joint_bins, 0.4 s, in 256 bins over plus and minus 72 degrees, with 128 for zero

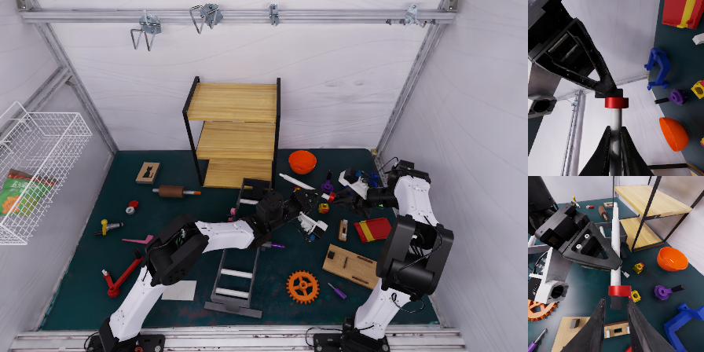R joints -22 102 84 -68 -57 -89, 364 -302 185, 35 76 -55, 92 -39 4, 29. L joints -54 135 91 44 6 107, 385 -239 185, 52 -86 2, 28 14 -95, 14. Camera -139 -67 873, 66 0 -75, -1 -100 0

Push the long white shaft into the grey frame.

128 128 128 128 128 128 70 128 128 128 128 128 128 0
